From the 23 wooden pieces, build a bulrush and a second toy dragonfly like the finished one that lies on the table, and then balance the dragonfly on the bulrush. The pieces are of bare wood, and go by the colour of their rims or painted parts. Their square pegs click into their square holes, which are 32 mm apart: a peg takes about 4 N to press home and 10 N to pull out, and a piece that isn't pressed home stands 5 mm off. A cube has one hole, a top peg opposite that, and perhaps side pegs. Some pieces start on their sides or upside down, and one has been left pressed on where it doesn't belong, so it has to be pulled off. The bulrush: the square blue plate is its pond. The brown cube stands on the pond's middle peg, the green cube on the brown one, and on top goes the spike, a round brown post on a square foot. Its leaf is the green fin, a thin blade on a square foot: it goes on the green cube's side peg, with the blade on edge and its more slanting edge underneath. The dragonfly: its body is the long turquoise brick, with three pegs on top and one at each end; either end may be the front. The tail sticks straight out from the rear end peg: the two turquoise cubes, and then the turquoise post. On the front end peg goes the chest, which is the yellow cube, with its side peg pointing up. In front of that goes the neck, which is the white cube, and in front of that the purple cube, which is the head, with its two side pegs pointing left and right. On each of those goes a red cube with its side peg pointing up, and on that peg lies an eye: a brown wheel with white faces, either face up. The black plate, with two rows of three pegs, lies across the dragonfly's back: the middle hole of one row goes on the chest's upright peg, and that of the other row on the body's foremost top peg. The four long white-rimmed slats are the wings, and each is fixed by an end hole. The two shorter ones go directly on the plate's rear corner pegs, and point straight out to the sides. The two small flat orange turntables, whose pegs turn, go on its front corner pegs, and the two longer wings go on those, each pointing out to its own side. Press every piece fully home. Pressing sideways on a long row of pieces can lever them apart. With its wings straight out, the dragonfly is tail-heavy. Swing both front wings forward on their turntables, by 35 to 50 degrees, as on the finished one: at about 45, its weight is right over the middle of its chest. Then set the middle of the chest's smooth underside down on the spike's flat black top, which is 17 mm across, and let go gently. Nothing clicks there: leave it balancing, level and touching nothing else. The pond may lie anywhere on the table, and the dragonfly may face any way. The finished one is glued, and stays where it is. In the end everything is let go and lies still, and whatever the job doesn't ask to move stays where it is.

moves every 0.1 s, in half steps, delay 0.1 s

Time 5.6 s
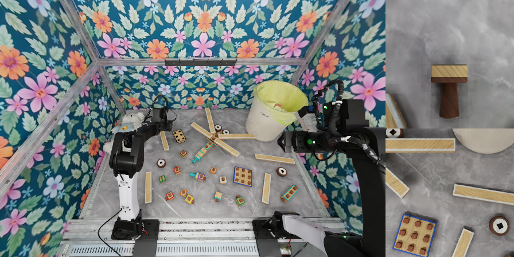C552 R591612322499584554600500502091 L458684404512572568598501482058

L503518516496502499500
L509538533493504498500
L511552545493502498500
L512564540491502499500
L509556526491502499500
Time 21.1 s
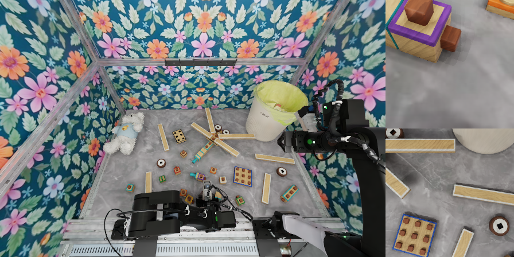C552 R591612322499584554600500502091 L517697300500565576600497502031

L483496500505502509490
L491492499502500506490
L494494500
L496494501
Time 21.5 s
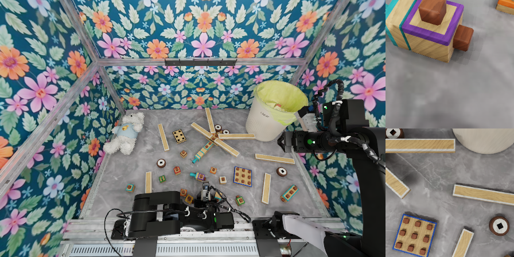C552 R591612322499584554600500502091 L515697299499563577600500502031

L501494502
L503494501
L504494501
L504494501
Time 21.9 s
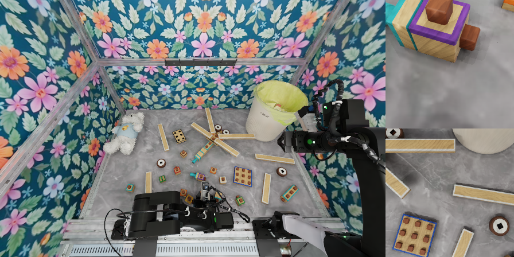C552 R591612322499584554600500502091 L514697299497563577600502502031

L506494500
L506496500
L506496500
hold
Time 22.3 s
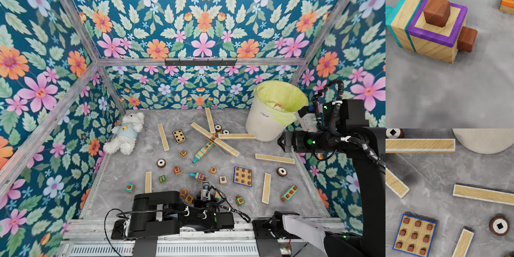C552 R591612322499584554600500502091 L514697299498563577600502502031

hold
hold
hold
R491504510503504501467 L500502500500500500521
R479510518504508501467 L500502500500500500521
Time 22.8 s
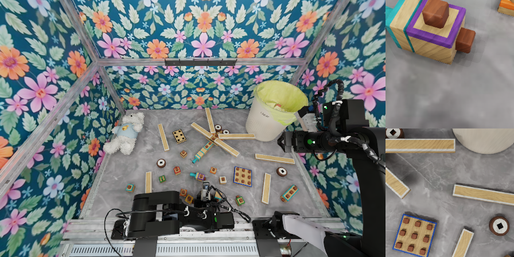C552 R591612322499584554600500502091 L515696299498563577600501502031

R443530531503502501482 L500502500500502500519
R415542536503496503500
R387558541499486504500
R374568546497480503500
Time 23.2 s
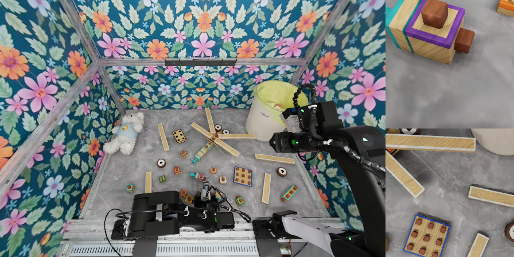C552 R580618325495585552600501509058 L515696300498563577600500502051

R367576549494476500500
R367578549491474499500 L496502499
R368578546491470499500 L496502499
R367576542490466497500 L496502499
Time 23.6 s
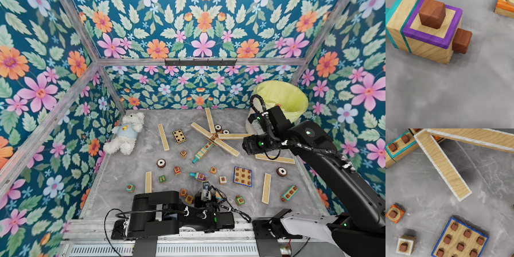C552 R558632331487589544596501527058 L515696300499563578600500501051

R365580539488464496500
R362582536487458494500
R362574536488458496500
R360564536490456497500
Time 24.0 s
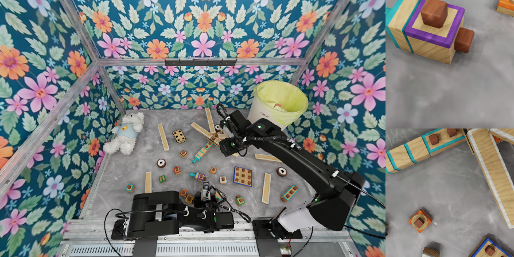C552 R537649336485594531590500544058 L515697299499563578600501501051

R359562534492458496500
R361568532492458494500
R364574529489462493500
R368578527488466491500
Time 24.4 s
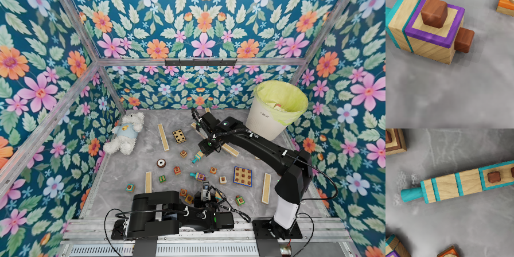C552 R515661343483596523579500562058 L515697299499563578600501501051

R381572524492474494500
R395566520494478496500
R431556509496484495500
R458550502496488495500
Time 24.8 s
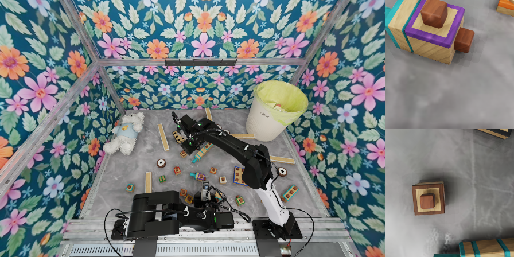C552 R494674350481596519571500571058 L515697299499563578600501501051

R488542489494492494500
R497532491494496494500
R497520491494496496500
R497516491497496497500
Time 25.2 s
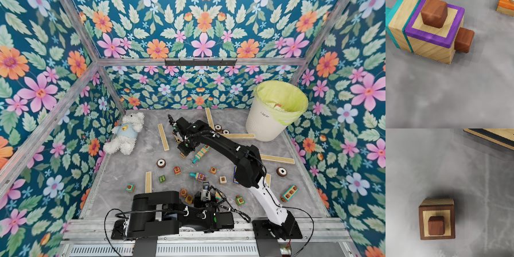C552 R492679351482597518569500573058 L515697299499563578600501501051

R497512491
R497510491
R498510488497496497500
R498510488497496497500
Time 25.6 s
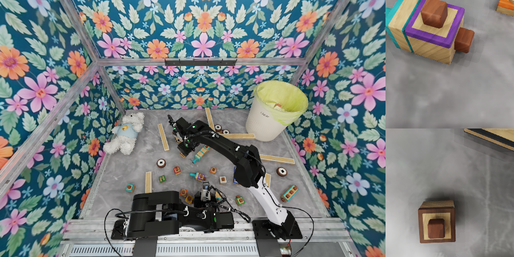C552 R491679351482597518569500573058 L515697299499563578600501501051

R499510490497496497500
R500510489
R501510491
R504510494
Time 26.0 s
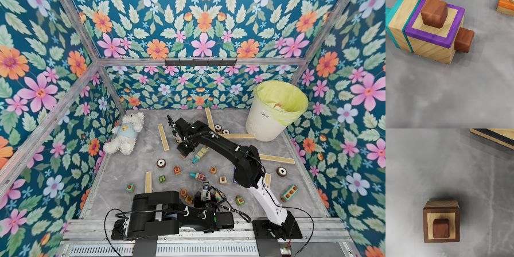C552 R491679350481597518568499574058 L515697299499563578600501501051

R505510496
R505508496
R504506499
R504502499
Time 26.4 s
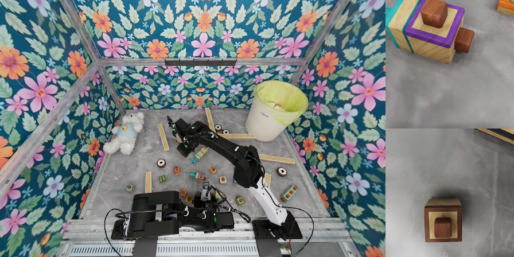C552 R491680350482597517567500574058 L515697299499563578600501501051

hold
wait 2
R489506504501500502500
R477516506501500504500
R475540507
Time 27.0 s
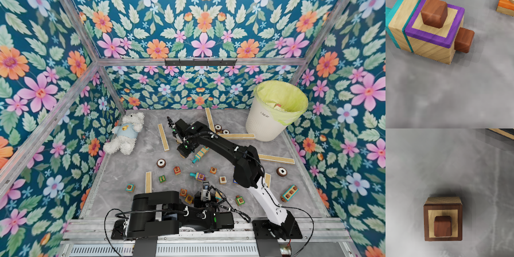C552 R491682350483597516567500574058 L515697299499563578600501501051

R474556509501500504500
R477550512
R479542514
R483532512
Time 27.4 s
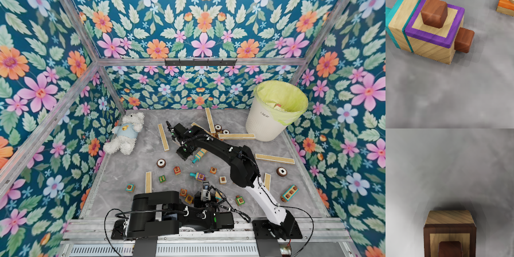C552 R490690349484598514567500575058 L515697299499563578600501501051

R483522512504500505500
R485512512
R487508511
R487500511
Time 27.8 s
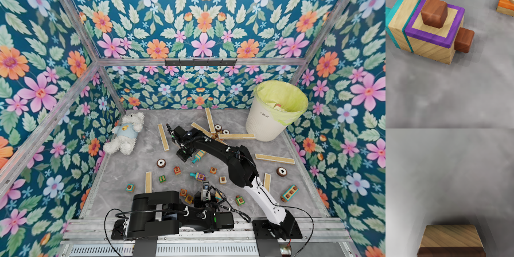C552 R489695350485598514567500575058 L515697299499563578600501501051

R489496510504502505500
R488496508
R490496508
R490494508
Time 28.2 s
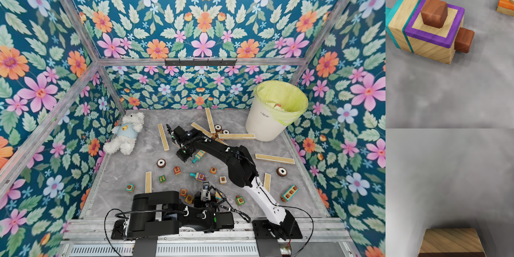C552 R489696350485598514567500575058 L515697299499563578600501501051

R488494508
R490494508
R492494507
R491492505
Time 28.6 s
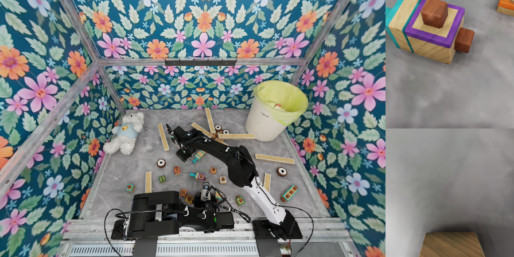C552 R489696350484598514567500575058 L515697299499563578600501501051

R493492505
R497494503
hold
hold
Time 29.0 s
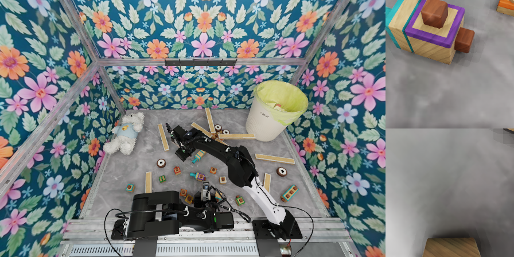C552 R487695351482597515567500574058 L515697299499563578600501501051

hold
R501502497499500498460 L500500500500500500506
R501502497499500498460 L500500500500500500506
R501500497499498498462
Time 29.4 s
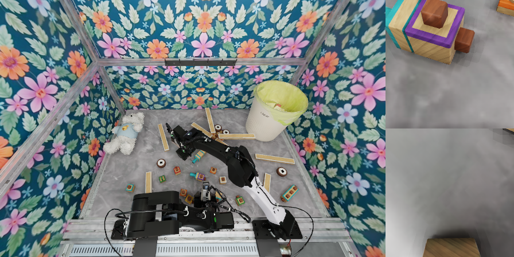C552 R487695351482597515567500574035 L515697299499563578600501501055

R502500499499500498471
R502500499499500498471
R502500499499500498471
hold
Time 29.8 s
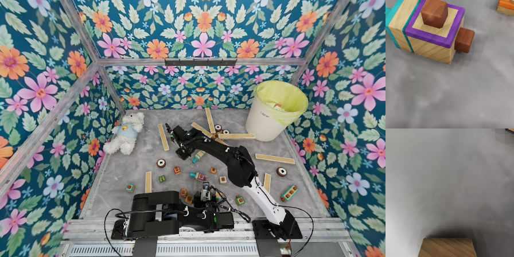C552 R487695351482597515567500574031 L515697299499563578600501501056

hold
R505502496
R508502493497500497490
R504480499500502500490
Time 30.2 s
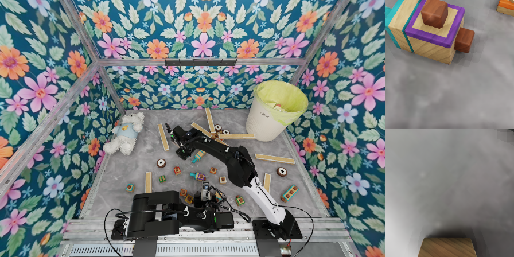C552 R487695351483597515567500574031 L515697299499563578600501501056

R499454504501504504490
R523430498504516505490
R548414492505526507490
R596420473504542505490
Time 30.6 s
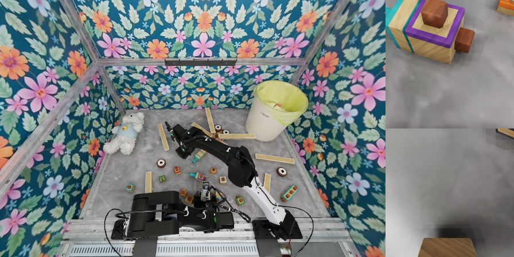C552 R489692350484598514569501572031 L515697299499563578600501501056

R620406473510556509490
R640414470512570511490 L494500500501498502500
R652430474514580510490 L487502500499496503500
R661456469513584508490 L483488481498496507500
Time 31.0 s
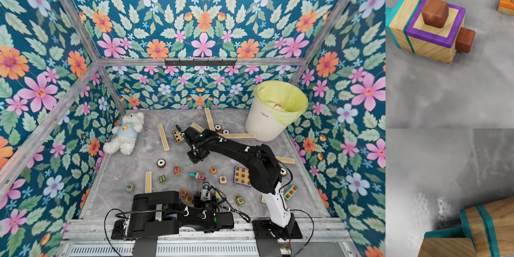C552 R509684339491599514584500554031 L514697299498563577600501501056

R664474460512586504490 L478474461498498511500
R661478457512582504490 L487450450482498504500
R659476457514578504490 L495428449468496494500
R659476457515570505490 L457424492445490489500
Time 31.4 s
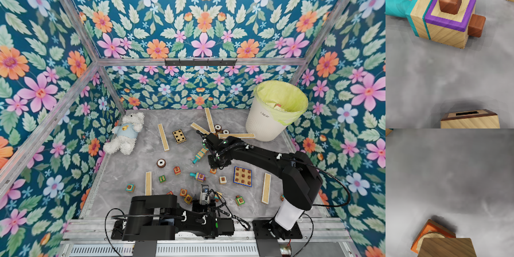C552 R535682329500599517599498517031 L512693294496566575600505500056

R661480457514564504490 L415434530427486492500
R646486462516552503490 L376452558418482497500
R627494468516544503490 L366466553415486498500
R588512480513528502490 L376484533418494497500
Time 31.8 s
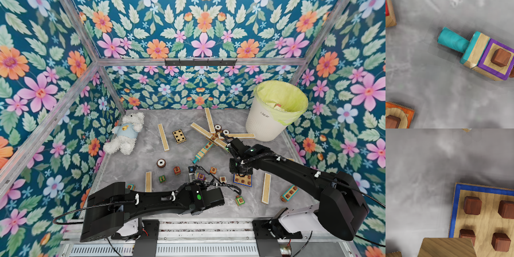C552 R559680321504598520599499486031 L499678304495585553599495516056

R558528490511518500490 L385488521421498492500
R531532498508510497490 L390490517432498488500
R519526500506506498490 L393484522441496483500
R514512504508504497490 L400488518455494480500
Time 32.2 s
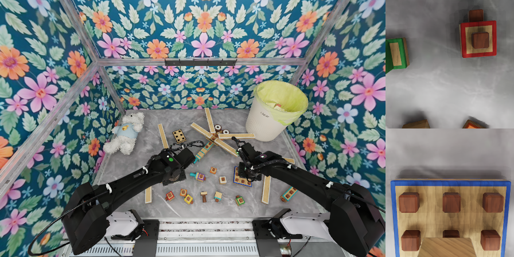C552 R568684318506598520597499476031 L477676312491597523595501531056

R512508504506504498490 L410490516467490480500
R513506502506504498490 L452514508480498484500
R515506501505504496490 L488534508487504486500
R515506501505504496490 L511540502490508491500
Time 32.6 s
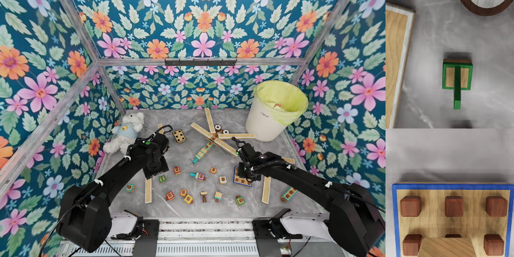C552 R568685319505598521597500476031 L457675316496600504590502543056

R515506499503504497490 L515540499491506493500
R513502500 L513524502495504493500
R507498502 L515512507499504492500
R506496504 L513510508499504492500
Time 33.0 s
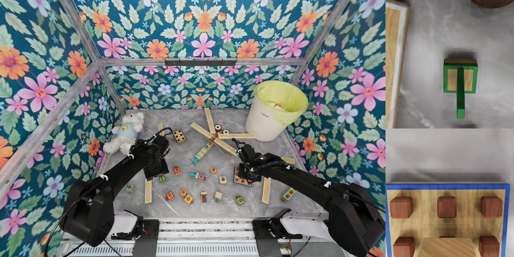C552 R569686318507597521597498475031 L458680315497600500591503541056

R501496504 L513510506500502494500
R501496502 L512508504498502494500
L512508504498502494500
L510506503
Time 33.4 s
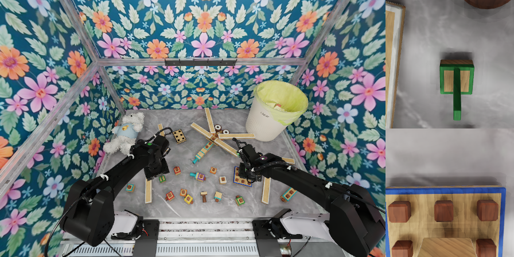C552 R569686319507597523597499475031 L458680315498600500592502540056

L508504504
L505502502
hold
hold
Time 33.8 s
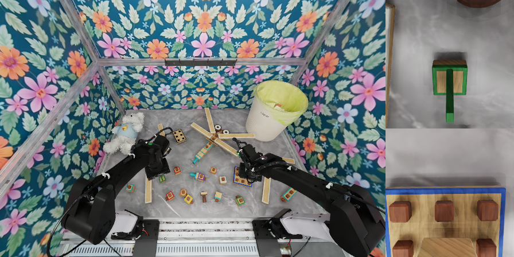C552 R569686319507597523597499475031 L459681315500600499592500539056

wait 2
R496500501503500503490 L501526510506498500500
R493502505508500504490 L503552522511498502500
R492504501508498506490 L501572515508498504500
R490504501510498505490 L498574511506498504500
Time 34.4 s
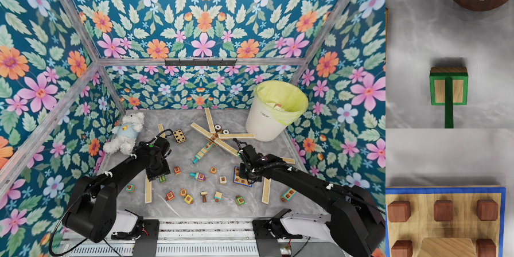C552 R570686318506597524597500475031 L459686315500600500592500539056

R492504501508498504490 L498558511507498502500
R490502501506498504490 L498544513507496502500
R491500503 L498530513507496502500
R491500503 L498524511505496502500
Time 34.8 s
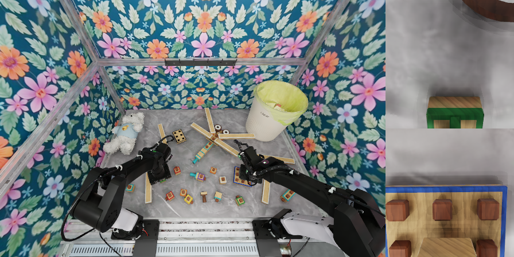C552 R570687318505596526597502474031 L459696315500600498592501539056

R492498503 L499516504503496501500
R492500503 L501512502
R492498503 L501506502
R494500500 L500504500
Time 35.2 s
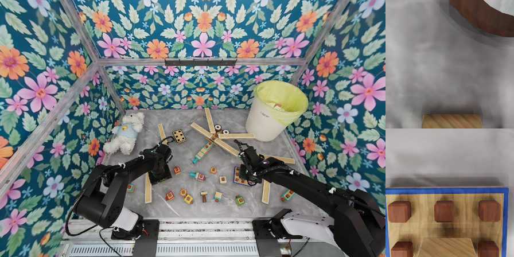C552 R569687318505596527597503475031 L459699315500600499592500539056

R496500499
hold
hold
hold
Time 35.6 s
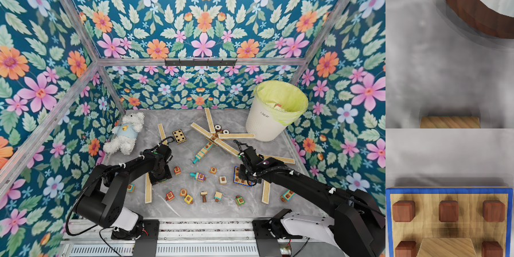C552 R569687318504596528597503475031 L460699315500600500592500539056

R497502499 L498500501500498500460
R497506499499500498490 L496500501500498500460
R497506499 L496500501500500500461
R500504500 L498500501500500500470
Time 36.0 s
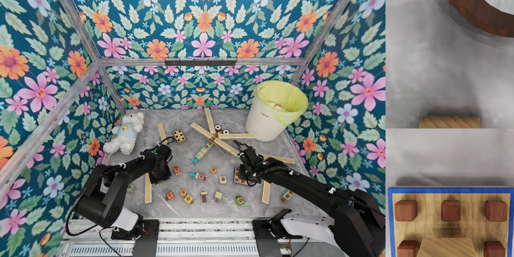C552 R568687318504596528597503476031 L460699315500600500592500540030

R504504499 L500500500500500500470
R504504501 L498500501500500500470
R504504501
R504504501
R504504499
R502502499
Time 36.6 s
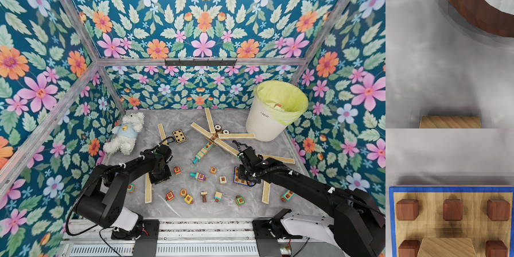C552 R568687318504596528597503475031 L460699315500600500592500540030

R502502499
hold
R501508497497500499490
R502516495494500496490
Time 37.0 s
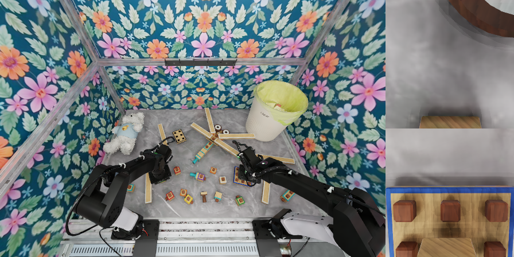C552 R568687318505596528597502475031 L460699315500600500592500540031

R504518494492500496490
R504516494492500496490
R501512496
R501506496
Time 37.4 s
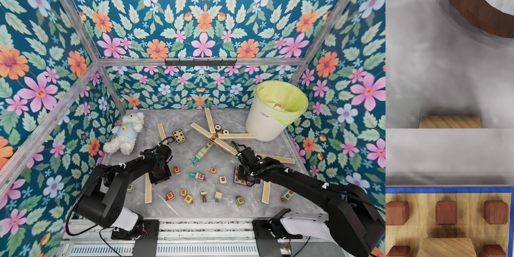C552 R569690318507597525597499475031 L460699315500600500592500540031

R501504496
R501504496
R501504496
R501504496
R501504496
R501504496
R501504496
R501502496
R499502496
R499502496
R499502496
R499502496
R499500496
R504512488494500500490
R510524480489500498490
R509524478489500498490
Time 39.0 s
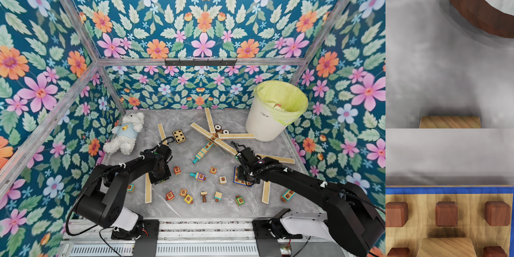C552 R569690318507597524597499475031 L460699315500600500592500540031

R507520478489498498490
R507516483490498497490
R507516485493498498490
R502508495497500499490
R499502504503500501490
R501502504
R503504501
R501504502
R501504502
hold
hold
hold
R501504502
R501504502
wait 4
R501504502500500500514
R501504502500500500506
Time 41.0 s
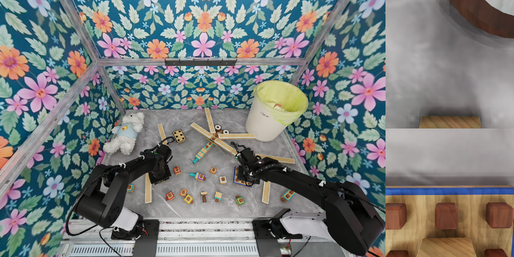C552 R569691318507597524597499475031 L460699315500600500592500540031

R501504502500500500505
R500496506
R500490511506500500500
R500490511506498500500
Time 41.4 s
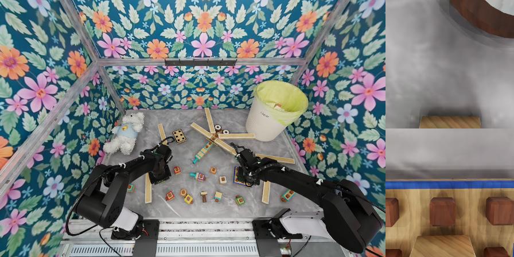C552 R569693316507598521597498475036 L460699315500600500592500540031

R500490511506498500500
R499492509506500500500
R501492508
R500492506
R501496504
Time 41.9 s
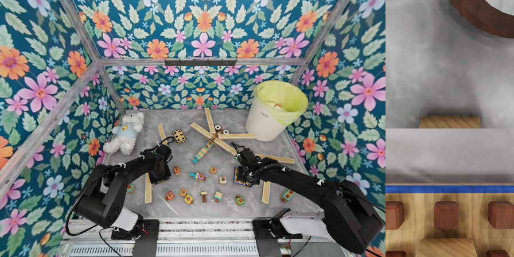C552 R569692317507597523597499475036 L460699315500600500592500540031

hold
hold
hold
hold
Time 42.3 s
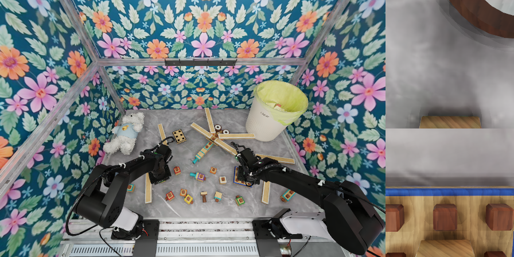C552 R569692318507597524597499475036 L460699315500600500592500540031

R499496498
R502494493497500499500
R503488490
R504486488
R505478483494502496500
R505470479492502496500
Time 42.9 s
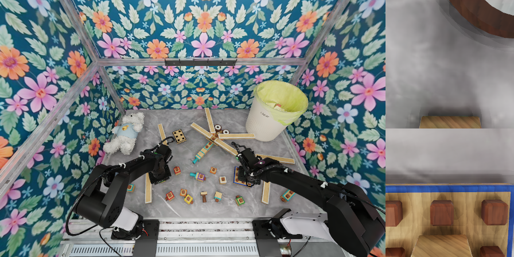C552 R570690317507597524597499475036 L460699315500600500592500540031

R504452469490500495500
R504440456485498495500
R489428427478474497500
R476426400468452499500
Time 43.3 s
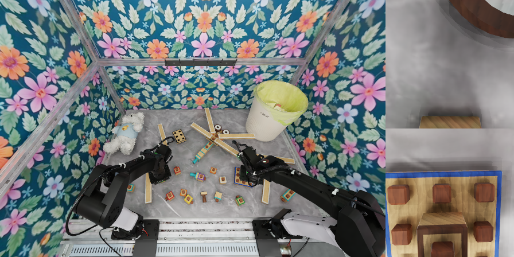C552 R569683314508597522597497477036 L460699315500600500592500540031

R463444377460434501500
R456464369456426501500
R462488373460432499500
R466500385465440497500
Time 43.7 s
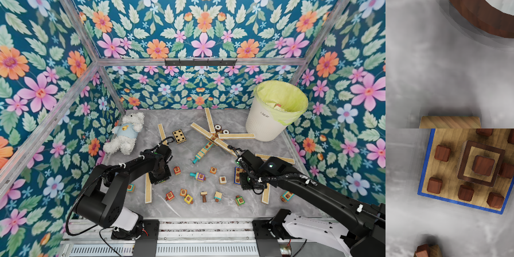C552 R563674303502599515600498503036 L460699315500600500592500540031

R476514419475460500500
R488528447481478500500
R501534466484490497500
R506532475488494496500
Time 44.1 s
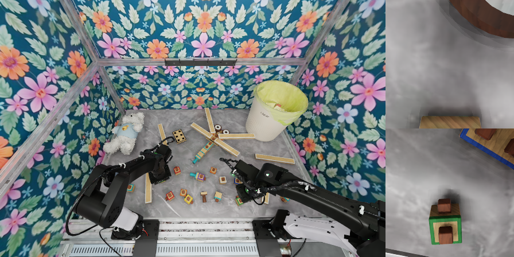C552 R559675290500600503596499528036 L460699315500600500592500540031

R500520481491494499500
R498514484491496499500
R498510484491496499500
R499508485491496499500
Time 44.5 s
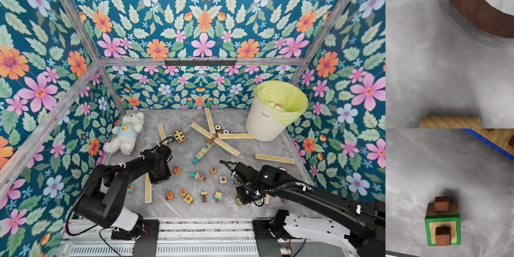C552 R559677289501600502596499529036 L460699315500600500592500540031

R500508483491496499500
R500508483491496499500
R501508485491496499500
R502508489493498498500
